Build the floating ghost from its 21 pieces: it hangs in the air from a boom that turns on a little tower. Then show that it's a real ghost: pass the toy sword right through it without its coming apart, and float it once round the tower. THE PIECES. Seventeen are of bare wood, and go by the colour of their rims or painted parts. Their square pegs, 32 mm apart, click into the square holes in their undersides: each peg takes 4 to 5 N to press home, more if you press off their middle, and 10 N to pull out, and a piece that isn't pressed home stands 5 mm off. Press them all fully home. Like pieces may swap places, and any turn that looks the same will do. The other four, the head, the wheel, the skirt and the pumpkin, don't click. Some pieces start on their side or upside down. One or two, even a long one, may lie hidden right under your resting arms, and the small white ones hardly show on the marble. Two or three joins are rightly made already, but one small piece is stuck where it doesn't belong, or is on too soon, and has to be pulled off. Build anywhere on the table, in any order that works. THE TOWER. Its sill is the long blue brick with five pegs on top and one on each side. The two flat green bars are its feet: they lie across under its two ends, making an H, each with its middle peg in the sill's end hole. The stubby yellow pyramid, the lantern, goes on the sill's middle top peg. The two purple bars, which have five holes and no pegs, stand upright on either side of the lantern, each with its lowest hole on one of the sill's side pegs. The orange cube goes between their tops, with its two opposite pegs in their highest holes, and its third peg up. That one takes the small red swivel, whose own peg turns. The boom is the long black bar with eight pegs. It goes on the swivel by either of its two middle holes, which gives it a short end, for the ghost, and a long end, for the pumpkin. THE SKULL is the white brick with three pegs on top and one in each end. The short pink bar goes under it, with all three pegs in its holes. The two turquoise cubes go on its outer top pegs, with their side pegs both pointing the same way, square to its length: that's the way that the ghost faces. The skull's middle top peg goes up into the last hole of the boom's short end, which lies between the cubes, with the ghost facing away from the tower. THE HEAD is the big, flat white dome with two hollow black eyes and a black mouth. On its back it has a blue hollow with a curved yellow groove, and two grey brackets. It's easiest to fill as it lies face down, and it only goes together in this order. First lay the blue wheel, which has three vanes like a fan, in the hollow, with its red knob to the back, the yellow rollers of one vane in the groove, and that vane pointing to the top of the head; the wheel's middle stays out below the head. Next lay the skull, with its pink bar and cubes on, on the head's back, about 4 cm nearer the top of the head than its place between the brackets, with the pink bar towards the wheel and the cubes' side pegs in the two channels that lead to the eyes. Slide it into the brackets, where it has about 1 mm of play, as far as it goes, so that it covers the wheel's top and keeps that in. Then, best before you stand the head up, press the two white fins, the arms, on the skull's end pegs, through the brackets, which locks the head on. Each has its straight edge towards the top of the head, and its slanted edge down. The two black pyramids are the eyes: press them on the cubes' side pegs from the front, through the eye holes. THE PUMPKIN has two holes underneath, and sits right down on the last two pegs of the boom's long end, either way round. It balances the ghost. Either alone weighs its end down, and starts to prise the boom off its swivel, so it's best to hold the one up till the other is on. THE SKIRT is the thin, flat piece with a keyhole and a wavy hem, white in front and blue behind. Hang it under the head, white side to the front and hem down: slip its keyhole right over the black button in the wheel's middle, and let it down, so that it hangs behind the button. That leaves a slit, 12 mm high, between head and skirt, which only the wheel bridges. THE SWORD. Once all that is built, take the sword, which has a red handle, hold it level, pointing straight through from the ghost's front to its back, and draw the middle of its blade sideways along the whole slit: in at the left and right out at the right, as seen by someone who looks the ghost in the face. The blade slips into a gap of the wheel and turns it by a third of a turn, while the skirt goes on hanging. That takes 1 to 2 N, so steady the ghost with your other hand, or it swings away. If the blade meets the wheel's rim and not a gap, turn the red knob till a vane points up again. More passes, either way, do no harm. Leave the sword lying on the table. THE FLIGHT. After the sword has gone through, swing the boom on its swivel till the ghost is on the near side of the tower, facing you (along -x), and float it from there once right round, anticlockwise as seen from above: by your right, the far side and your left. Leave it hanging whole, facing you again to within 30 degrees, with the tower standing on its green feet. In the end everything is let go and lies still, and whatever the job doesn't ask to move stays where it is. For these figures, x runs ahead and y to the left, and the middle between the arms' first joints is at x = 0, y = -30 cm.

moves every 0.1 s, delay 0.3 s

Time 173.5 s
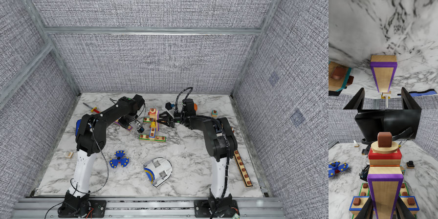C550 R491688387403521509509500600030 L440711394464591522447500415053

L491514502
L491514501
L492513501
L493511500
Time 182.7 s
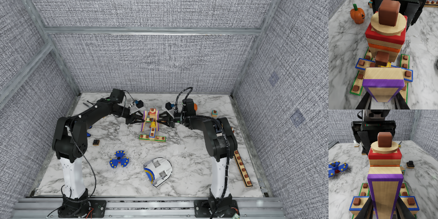C550 R491688387403521509509500600030 L472688387580559509512499401031

L502491501
L503491501
L503491502503501499490
L503491502503501499490
L503492502503501499490
L503492502
L503492502
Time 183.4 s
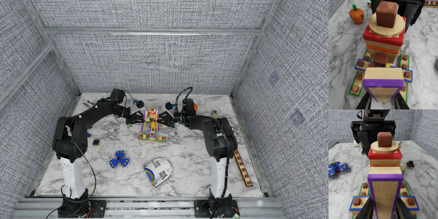C550 R491688387403521509509500600030 L473688387580559509512499401031

L503492503
L502492503
L502492503
L502492503
L502492503
L502492503
L502492503
L501494502
L501496501
L500497500
L500497500
L500498500
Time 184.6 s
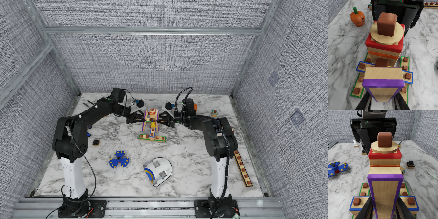C550 R491688387403521509509500600030 L473687387580559509511500401031

L500498500
L500498500
L500498500
L500498500
L500498500
L500498500
L500498500
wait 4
R500503499499500500490 L502499499
R500506499498500499490 L504499499
R500509498497501498490 L506500498500501499490
R499512498496501498490 L506501498
R499513497495501498490 L505502499
R499515497494501497490 L505503499
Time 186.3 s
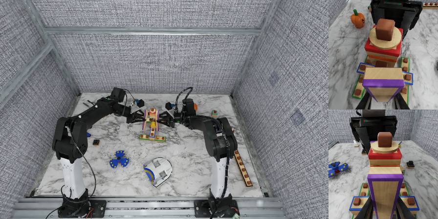C550 R491688387403521509509500600030 L474686387581558509510502401031

R499515497494501497490 L505505499
R499514497494501497490 L505507499
R499514497495501497490 L505508499
R499514497495501498490 L505510499
R499515497494501498490 L505512499
R499515497494501498490 L505514499
R499514497494501498490 L505515499
R499514497495501498490 L505517499
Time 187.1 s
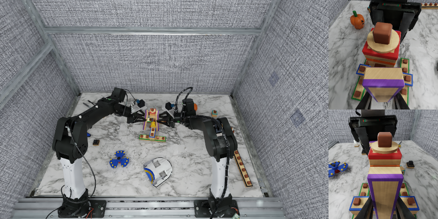C550 R491688387403521509509500600030 L475686387581558509510502401031

R499514497495501498490 L505518499
R499515497495501498490 L505520499
R499514497495501498490 L505520500497500501490
R499514497495501498490 L505519501497500502490
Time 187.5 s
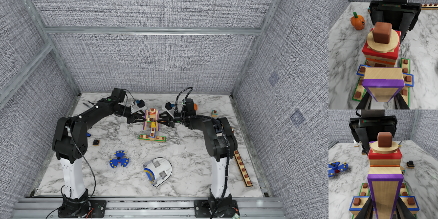C550 R491688387403521509509500600030 L475686387582557510510503401031

R499515497495501498490 L505518502497500502490
R499515497494501497490 L505517504497500502490
R499515497495501498490 L505517506497500502490
R499514497495501498490 L505516507497500502490
R499514497495501498490 L505515509497499501490
R499515497495501497490 L505515511
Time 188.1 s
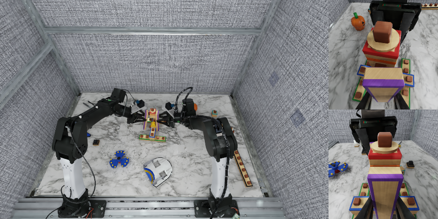C550 R491688387403521509509500600030 L475686388582557510510503401031

R499515497495501497490 L505514512
R499515496495501497490 L506513513
R499515496495501498490 L506513512499501501490
R498514495495500498490 L507513510498503500490
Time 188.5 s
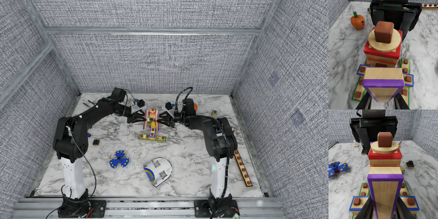C550 R491688387403521509510500600030 L475686388582557509510502400031

R497514494495500498490 L508512507499506499490
R496514494495500498490 L509512504499508498490
R495514493495499498490 L509511502499509497490
R495514493495499498490 L510510500498510496490
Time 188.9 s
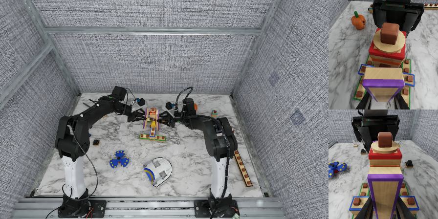C550 R491688388403521510511500599030 L475686390581558508508502400031

R495514492495499498490 L511510499498511496490
R494514492495499498490 L512509497497511495490
R494514492495499498490 L513508495497512495490
R493514491495499498490 L514508494497512494490
